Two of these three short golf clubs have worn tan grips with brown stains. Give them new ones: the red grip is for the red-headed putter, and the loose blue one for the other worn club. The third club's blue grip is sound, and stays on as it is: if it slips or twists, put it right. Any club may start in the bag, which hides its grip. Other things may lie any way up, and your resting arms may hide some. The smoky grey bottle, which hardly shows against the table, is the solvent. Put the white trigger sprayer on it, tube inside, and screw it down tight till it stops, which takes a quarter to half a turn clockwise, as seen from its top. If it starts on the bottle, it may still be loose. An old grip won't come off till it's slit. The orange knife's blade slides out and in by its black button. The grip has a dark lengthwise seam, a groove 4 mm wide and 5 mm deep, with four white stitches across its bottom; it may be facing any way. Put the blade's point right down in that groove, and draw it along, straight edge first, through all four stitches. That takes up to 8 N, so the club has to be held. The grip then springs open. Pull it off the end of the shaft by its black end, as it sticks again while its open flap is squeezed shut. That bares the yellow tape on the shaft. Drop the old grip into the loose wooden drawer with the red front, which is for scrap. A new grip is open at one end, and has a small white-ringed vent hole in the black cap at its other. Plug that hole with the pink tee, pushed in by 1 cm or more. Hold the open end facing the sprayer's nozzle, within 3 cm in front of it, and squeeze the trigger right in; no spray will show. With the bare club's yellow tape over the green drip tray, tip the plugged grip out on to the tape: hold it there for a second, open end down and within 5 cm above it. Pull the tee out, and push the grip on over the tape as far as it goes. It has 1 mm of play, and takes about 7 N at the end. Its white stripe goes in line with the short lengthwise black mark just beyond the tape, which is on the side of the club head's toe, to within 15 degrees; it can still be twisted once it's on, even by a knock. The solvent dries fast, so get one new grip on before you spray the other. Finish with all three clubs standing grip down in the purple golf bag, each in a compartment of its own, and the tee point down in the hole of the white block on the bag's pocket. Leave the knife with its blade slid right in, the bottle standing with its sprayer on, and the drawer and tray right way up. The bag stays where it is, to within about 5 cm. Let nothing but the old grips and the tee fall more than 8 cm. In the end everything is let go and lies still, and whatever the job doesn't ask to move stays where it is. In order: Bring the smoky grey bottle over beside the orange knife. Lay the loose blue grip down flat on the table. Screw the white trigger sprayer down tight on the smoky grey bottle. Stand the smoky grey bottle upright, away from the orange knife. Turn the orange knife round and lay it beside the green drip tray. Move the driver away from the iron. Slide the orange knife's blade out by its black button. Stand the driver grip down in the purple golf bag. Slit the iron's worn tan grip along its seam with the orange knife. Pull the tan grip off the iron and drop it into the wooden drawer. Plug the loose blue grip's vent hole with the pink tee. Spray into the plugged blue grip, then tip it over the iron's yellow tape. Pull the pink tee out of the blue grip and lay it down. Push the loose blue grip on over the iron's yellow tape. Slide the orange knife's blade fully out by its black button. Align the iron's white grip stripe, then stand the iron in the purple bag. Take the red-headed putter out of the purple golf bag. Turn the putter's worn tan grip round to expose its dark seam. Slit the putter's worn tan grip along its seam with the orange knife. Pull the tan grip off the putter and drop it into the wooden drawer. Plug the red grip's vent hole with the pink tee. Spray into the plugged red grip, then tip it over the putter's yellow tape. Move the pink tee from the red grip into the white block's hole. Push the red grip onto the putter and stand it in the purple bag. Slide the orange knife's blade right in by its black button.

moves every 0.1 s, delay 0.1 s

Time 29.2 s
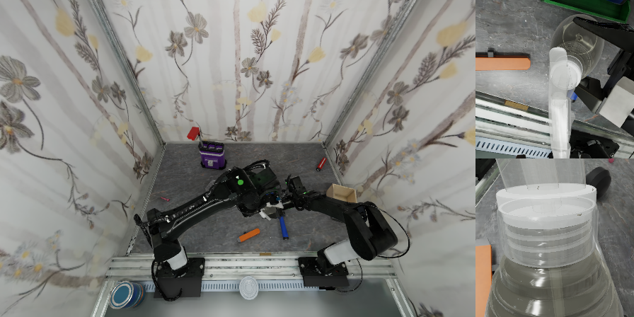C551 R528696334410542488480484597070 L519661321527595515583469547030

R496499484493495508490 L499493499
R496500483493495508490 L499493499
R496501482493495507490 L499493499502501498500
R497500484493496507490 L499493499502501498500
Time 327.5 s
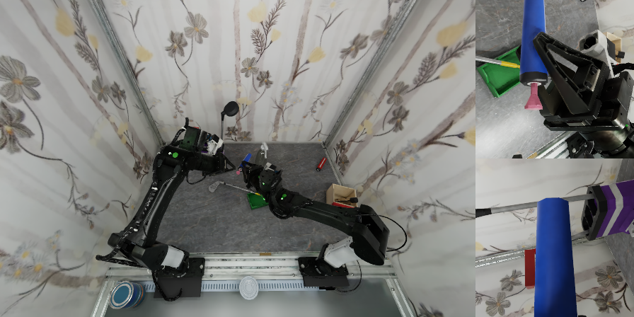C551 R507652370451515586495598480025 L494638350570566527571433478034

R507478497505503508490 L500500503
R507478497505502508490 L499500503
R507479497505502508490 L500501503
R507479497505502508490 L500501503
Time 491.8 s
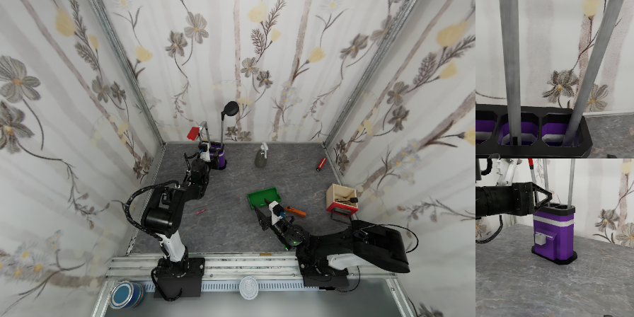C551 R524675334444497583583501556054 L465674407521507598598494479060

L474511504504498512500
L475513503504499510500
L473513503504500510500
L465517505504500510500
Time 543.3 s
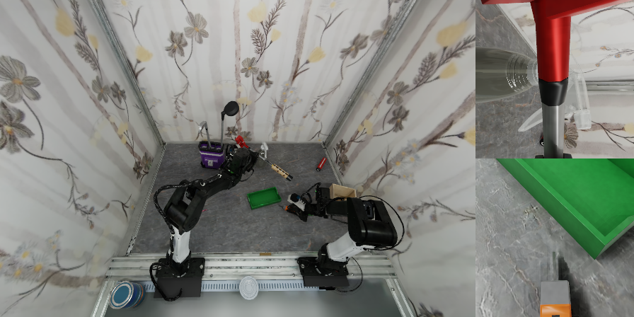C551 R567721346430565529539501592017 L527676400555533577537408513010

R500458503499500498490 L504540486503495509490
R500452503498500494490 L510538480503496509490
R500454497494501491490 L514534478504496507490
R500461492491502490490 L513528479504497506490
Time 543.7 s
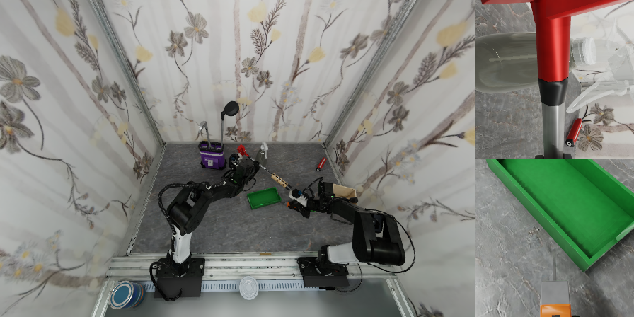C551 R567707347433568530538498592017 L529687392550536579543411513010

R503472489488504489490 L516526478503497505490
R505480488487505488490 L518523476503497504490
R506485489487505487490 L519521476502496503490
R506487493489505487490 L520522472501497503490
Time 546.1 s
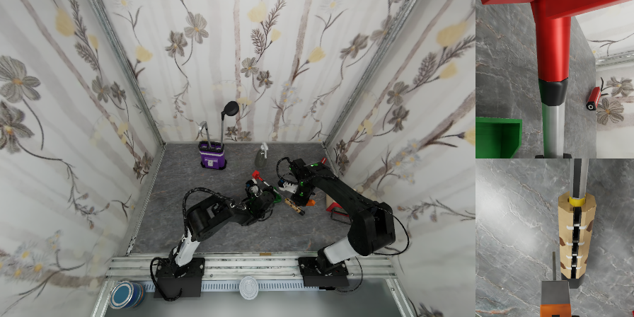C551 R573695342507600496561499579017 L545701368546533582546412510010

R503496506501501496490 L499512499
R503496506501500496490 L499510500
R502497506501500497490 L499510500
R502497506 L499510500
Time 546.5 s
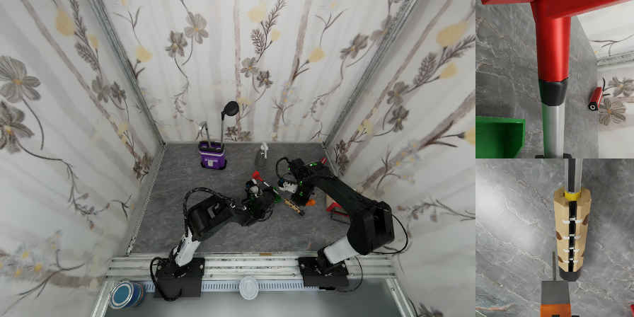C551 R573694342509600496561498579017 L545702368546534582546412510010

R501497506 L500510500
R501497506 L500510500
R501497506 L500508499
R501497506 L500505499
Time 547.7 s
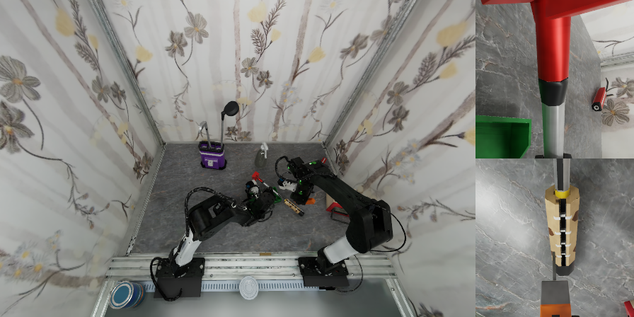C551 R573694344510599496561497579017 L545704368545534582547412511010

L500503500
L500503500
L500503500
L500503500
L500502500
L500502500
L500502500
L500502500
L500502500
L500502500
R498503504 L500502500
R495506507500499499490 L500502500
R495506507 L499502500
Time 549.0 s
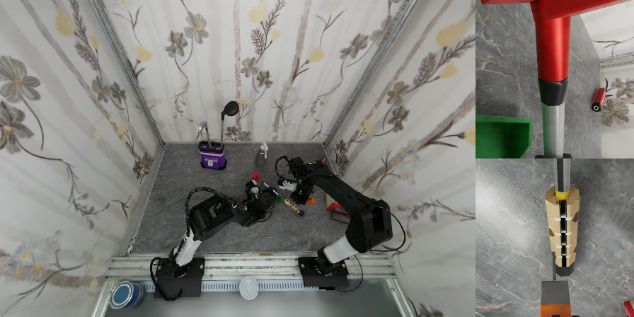C551 R573694344511599496561497579017 L545704368545534582546412511010

R494506508502498499490 L499502500
R494504508503498499490 L499502499
R493504510503498499490 L499502499
R493505510503499499490 L499502500
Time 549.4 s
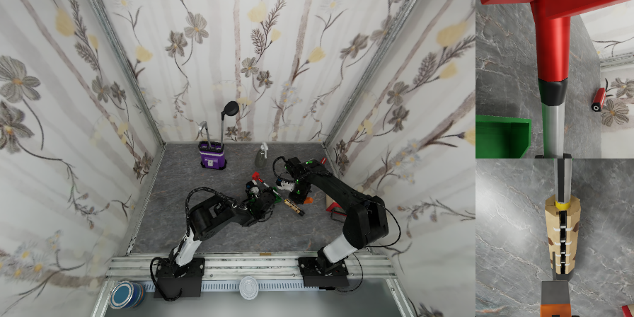C551 R572696345513599495560496580017 L545704368545534582546412511010

R493506511503499499490 L499502500
R493506510504499499490 L499502500
R494504509504500500490 L499502500
R495502507503500500490 L499502500
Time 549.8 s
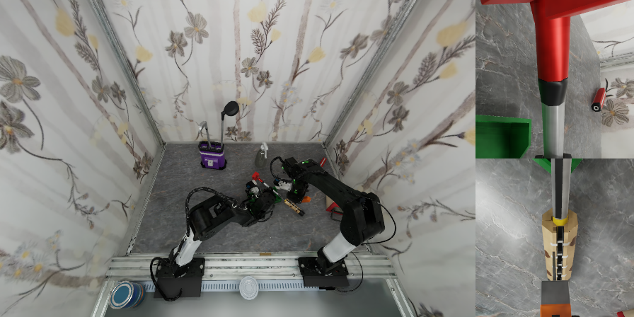C551 R570698347514599497558494581017 L545704368545534583546412511010

R497501505 L499502500
R497501504 L499502500
R497501504 L499502500
R497501503
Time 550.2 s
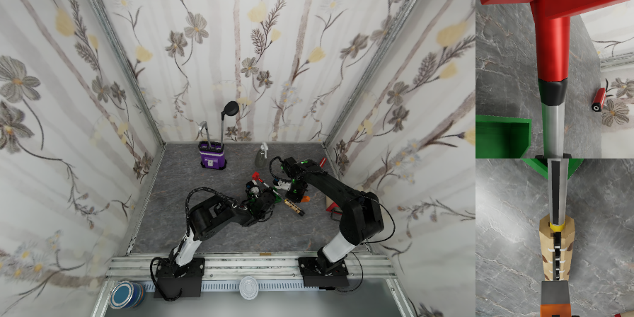C551 R570698348514599497558494581017 L545704368545534582547412511010

R497501503 L499502500
R498500503
R498501503
R498501503
R498500503
R498500503
R498500503
R498501503
R498500503
R498500503
R498500502
R498500502
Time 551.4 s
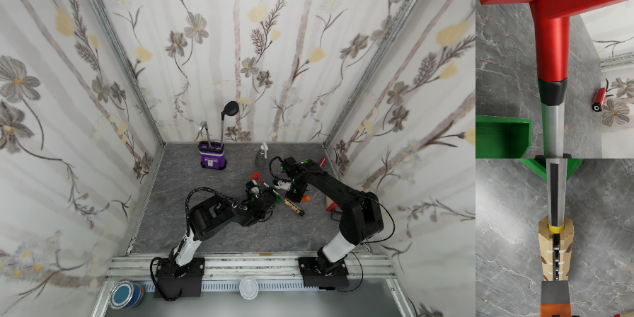C551 R570698348514599497558494581017 L545704368545534582547412511010

R498500502
R498500502
R498500502
R498500502
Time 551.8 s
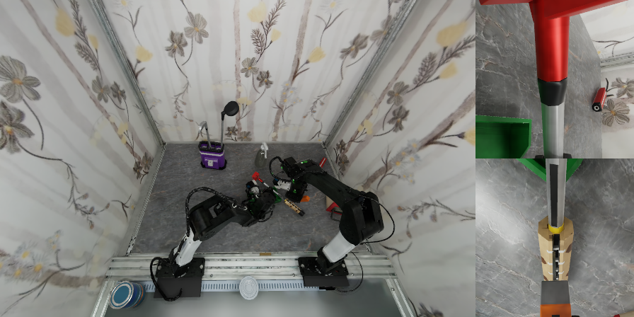C551 R570698348514599498558494581017 L545704368545534582547412511010

R499500502
R499500501
hold
hold
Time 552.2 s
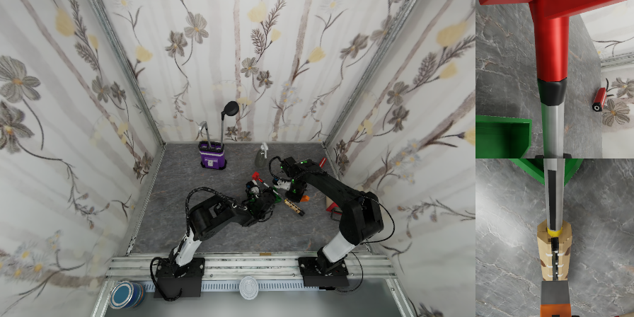C551 R570698349514599499558493581017 L545704368545534582547412511010

hold
R501501500501500500490
R501502500502501500490
R501502499
R501502498
R502502496
R502501495
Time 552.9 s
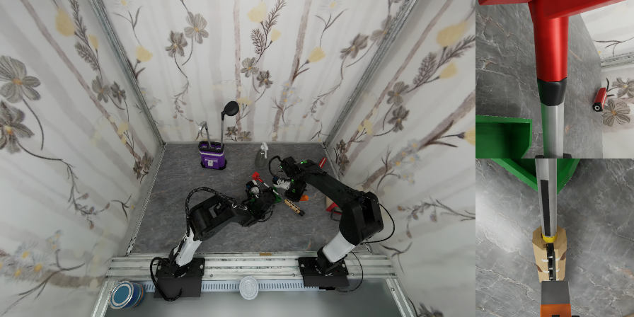C551 R569698350514599501559491580017 L545704368545535582547413511010

R503501495
R503501495
R503501495
R503501495
R503501495
R502501496
R501499497
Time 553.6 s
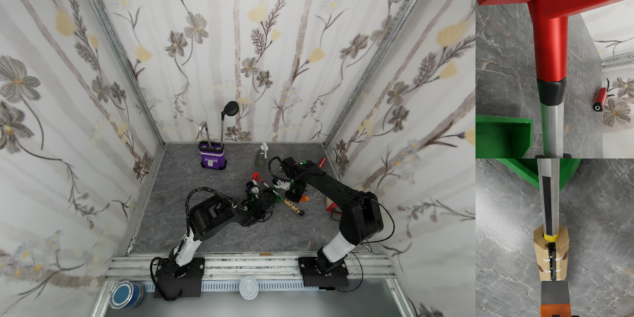C551 R570699349514599499559492580017 L545704368545535582547413511010

R501498499
R501497500
R500498500
R500498499
R501498499
R500498499
R500498500
R500498500
R500498500
R500498500
R500498500
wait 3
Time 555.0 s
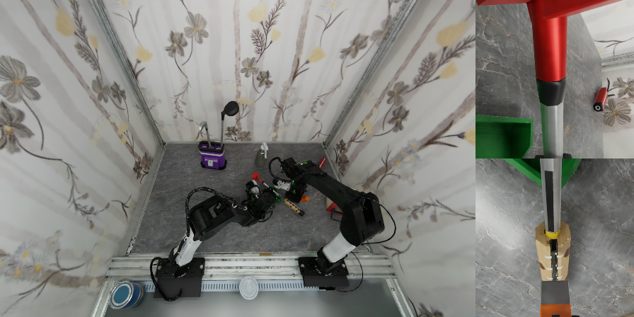C551 R570698349514599500559492580017 L545704368545535582547413511010

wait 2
R500501500499499501490
R500502500
R500503501
R500504501498499501490
R500504501497499502490
R500505501497498502490
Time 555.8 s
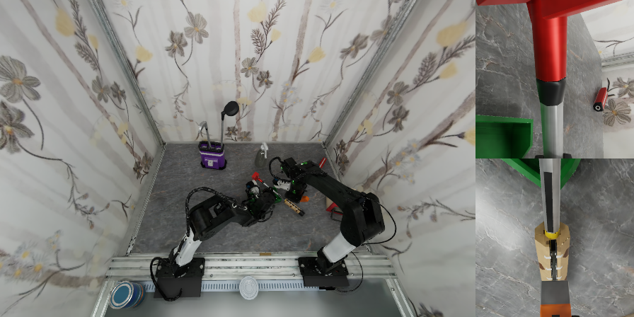C551 R570698349514599500559491580017 L545704368545535582547413511010

R499505501497498502490
R499505501497498502490
R498505501497498502490
R498505501497499502490
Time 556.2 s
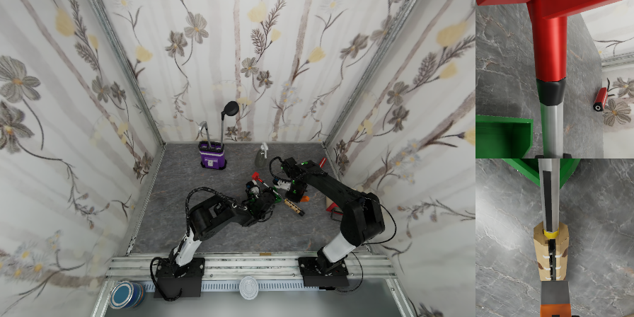C551 R570698349514599500558492581017 L545704368545535582547413511010

R498505501497499501490
R498505500497499501490
R498505501497499501490
R498505501497499501490
R498505500497499501490
R498505501497499501490
R498505501497499501490
R498505500497499501490
R498505501497499501490
R499505500497499501490
R498505501497499501490
R498505501497499501490
R498505501497499501490
R498505500497499501490
R498506501497499501490
R498506501497499502490
R498506502497499502490
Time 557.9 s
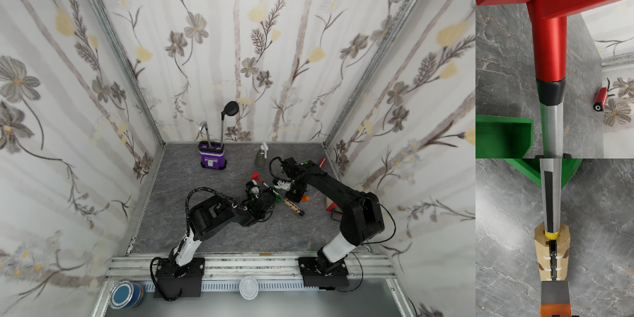C551 R570699349513599499558493581017 L545704368545535582547413511010

R498507502497499502490
R498506502497499501490
R498505502497499501490
R498504502
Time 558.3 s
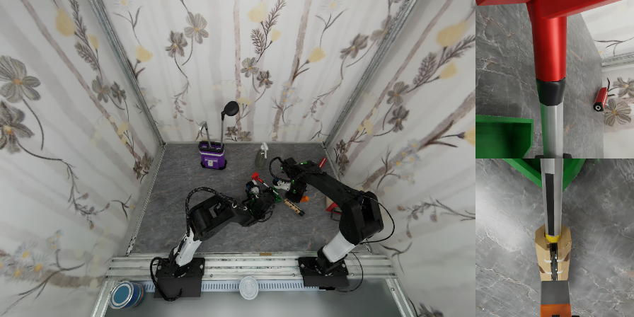C551 R570700349513599498558494581017 L545704368545535582547413511010

R498503502
R500503501
R502504500
R503504498
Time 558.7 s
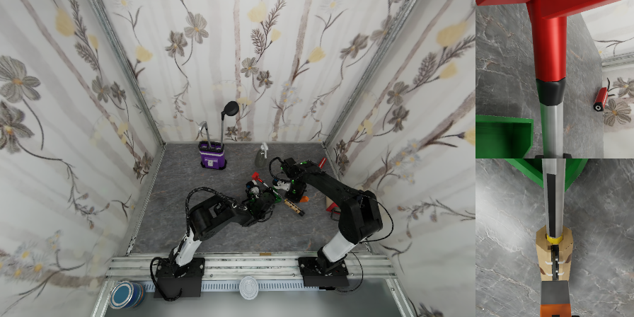C551 R570700349513599497558495581017 L545704368545535582547413511010

R504505497
R504506495
R505505495
R507505494
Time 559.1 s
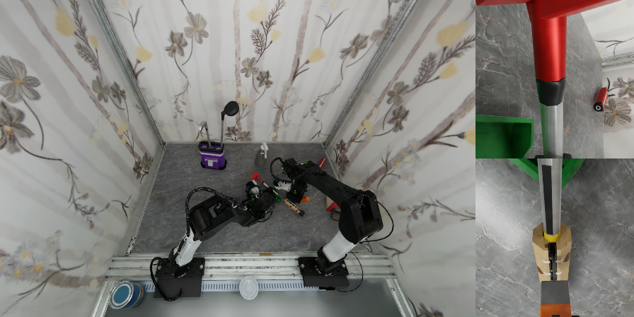C551 R571701349512599497558495581017 L545704368545535582547413511010

R509506492
R512507490
R514508488
R516509487497500498490
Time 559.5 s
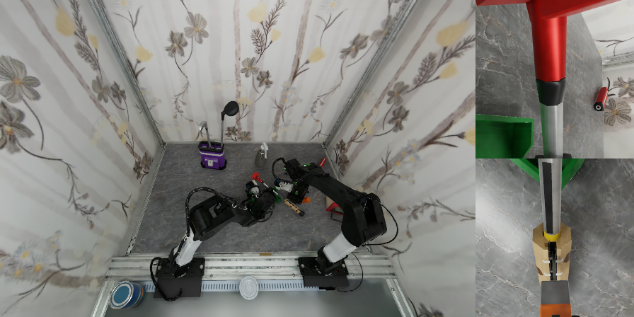C551 R572701348508600500558495582017 L545704367545535582547413511010

R518510485496500497490
R521511484496500495490
R523512482495500494490
R526513480494500493490 L499498500
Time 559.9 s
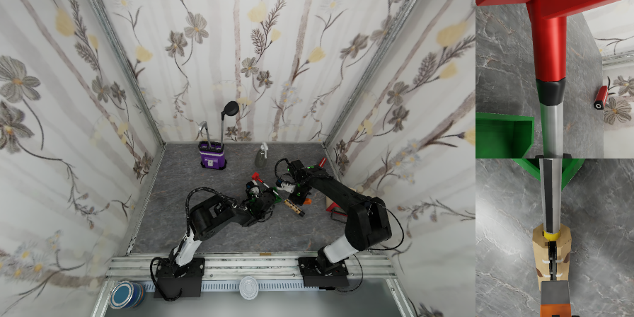C551 R572702348504600503557495582017 L546705367546535582547413511010

R528514479493500492490 L499498501
R530515477492501490490 L499498501
R533516475491501489490 L498498501
R535516474490501488490 L498498501
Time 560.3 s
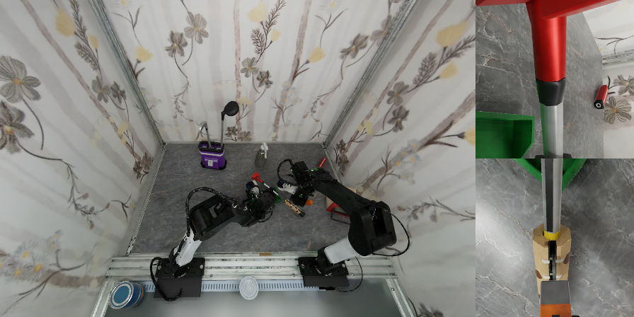C551 R573702348500600506557495582017 L546705367546535582547413511010

R538517472490502487490 L498498501
R539518471489502486490 L498497502
R540518471489502485490 L498497502
R539518471488502484490 L497497502
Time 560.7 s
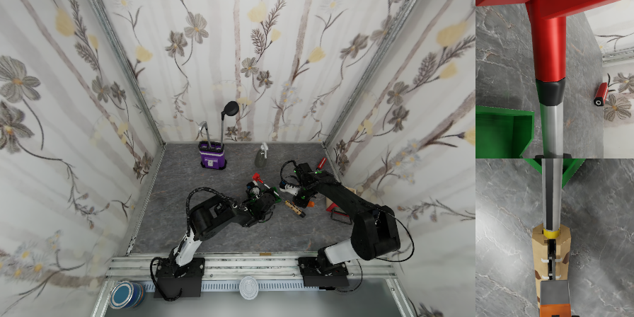C551 R574703346496600507556496583017 L546705366547536581547412511010

R540518471488503483490 L497496502
R542519470488503482490 L497497502
R542519469488503482490 L497496502
R541518470487503482490 L497496503
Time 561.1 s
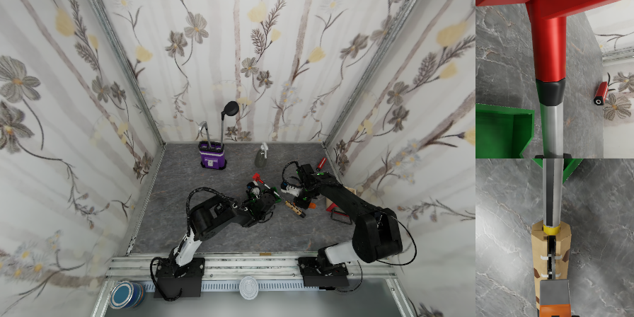C551 R576704345495600508556496583017 L547705366547536581547412511010

R538516472487503482490 L497496503
R536514474488503482490 L496496503
R535513475488503482490 L496496503
R534512475489503482490 L496496503
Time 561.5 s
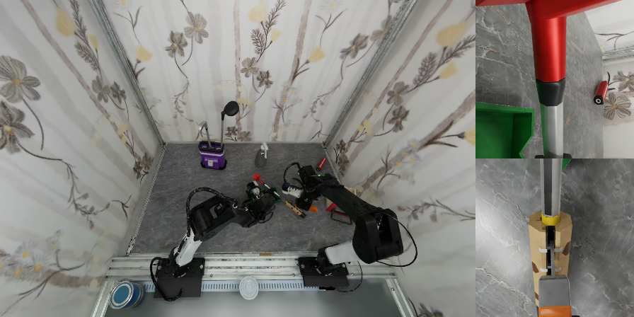C551 R577705345496600507556497583017 L547705366547536581547412511010

R534512475489503483490 L496496503
R534512475489502483490 L496496503
R533512476489502483490 L496496504
R533512476489503483490 L496497504
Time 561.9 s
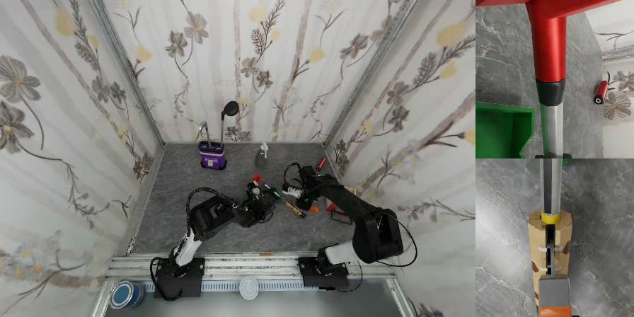C551 R577705344496600507556497583017 L547705366547536581547412511010

R533511476489503483490 L496496503
R533511476489503483490 L496496503
R532511476489503483490 L496497503
R532511476489503483490 L496497504
R532511476489502483490 L496497504
R532511476489502483490 L496497503
R532511476489502483490 L496497503
R532511476489503483490 L496497504
R532511476489503483490 L496497504
R532511477489503483490 L496497503
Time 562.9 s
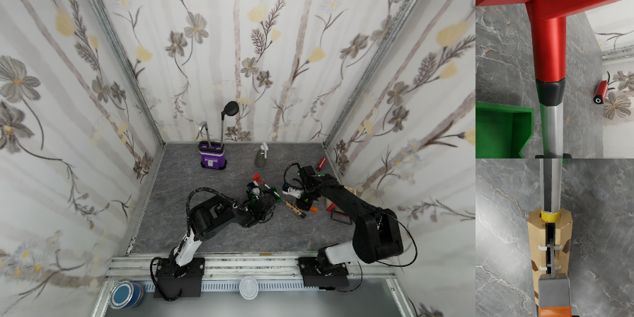C551 R578705344496600506556497583017 L547705366547536581547412511010

R531510477489502484490 L496497504
R531510477489502484490 L496497504
R530510478490502484490 L496497504
R530510478490502484490 L496496504
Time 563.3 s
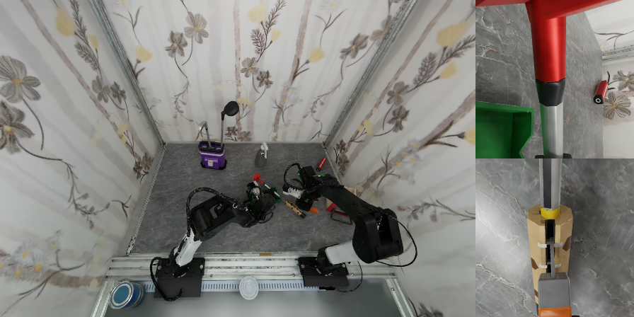C551 R578706344497600506556497583017 L547705366547536581547412511010

R529509478490502484490 L496497504
R529509479490502485490 L496497504
R528509479490502485490 L496497504
R528509480490502485490 L496497504
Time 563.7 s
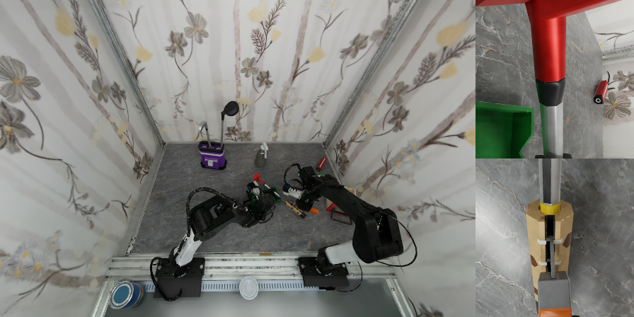C551 R579706343498600505557497582017 L547705366547536581547412511010

R527509480491502485490 L496497504
R527508481491502486490 L496497503
R516504489495501491490 L496498503
R515503490495500491490 L496498503
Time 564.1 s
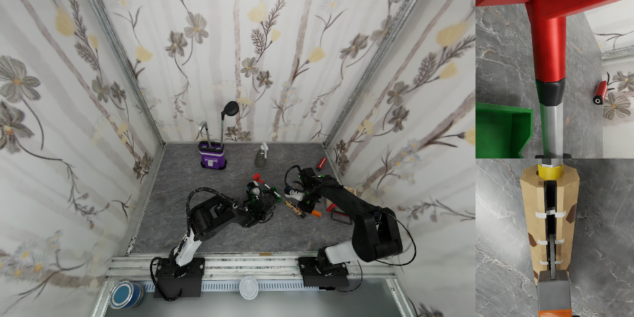C551 R582707341504600501557497582017 L547705366547535581547412511010

R515503490495501491490 L497498503
R515503490495501492490 L496498503
R515503490495500492490 L496498503
R515503490495500492490 L497498503
R515503490495501492490 L496497503
R515503490495501492490 L496498503
R515503490495501492490 L496498503
R514503490495501492490 L496498503
R514503490495501492490 L496498503
R514503490495501492490 L496498503
R514503490495500492490 L497498503
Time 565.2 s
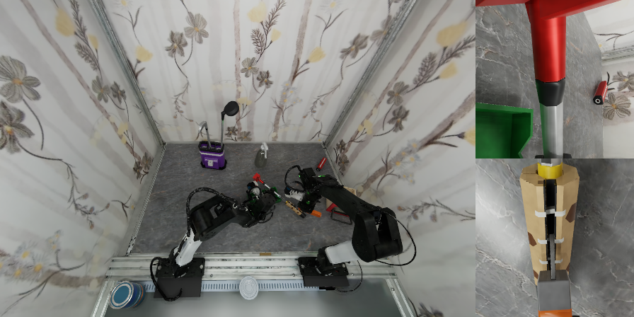C551 R582707341504600501557497582017 L547705366547535581547412511010

R514503490495500492490 L497498503
R513503490495500492490 L497498503
R513503491496501493490 L497498503
R512503491496501493490 L497498502
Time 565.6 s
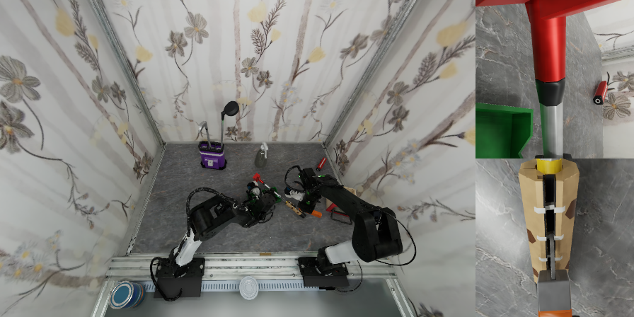C551 R583707341505600501557497582017 L547705366547535581547412511010

R512503491496500493490 L497498502
hold
R497500501
R492499505502500504490
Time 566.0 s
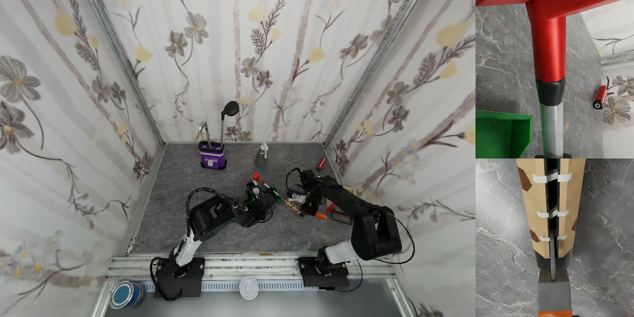C551 R589708337516599495557495582017 L546704367545534582548413510010

R490499506503500505490
R489499506503500506490
R488499506503500506490
R488499506503500506490
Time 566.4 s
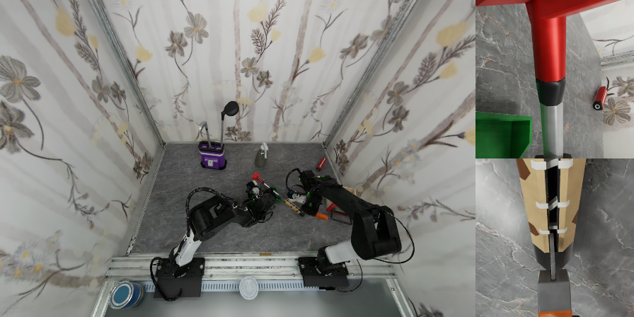C551 R589709337517598494557495582017 L546704367545534583548413510010

R488499506503500506490
R489493505503500506490
R491487504503500507490
R492481503503500507490
R493475503504499507490
